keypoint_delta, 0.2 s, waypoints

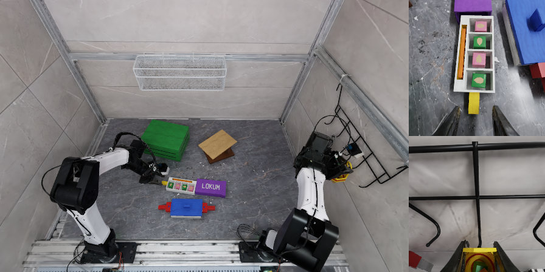R 532 599 367, 97 26 -1, -1 3 -100, 29. L -195 824 429, 64 77 -8, -14 1 -99, 37. Camera 877, 1 76 65, 100 -1 0

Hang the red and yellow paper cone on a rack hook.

R506509501499503496500501509 L500500500500500505499500496
